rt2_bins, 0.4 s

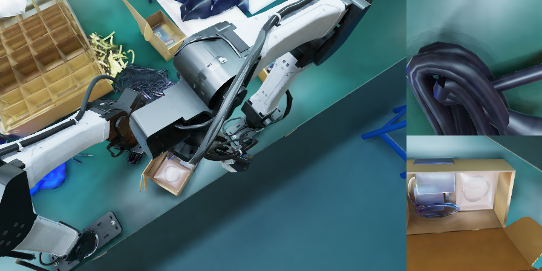R -4 -61 247, -1 20 -98, -43 88 19, 42. L 155 51 16, 0 2 -100, -75 -66 -1, 44. Camera -118 -18 703, 25 -18 -95, -59 -81 -1

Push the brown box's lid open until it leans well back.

0 128 128 128 128 128 128 138 144 138 157 129 130 129 145
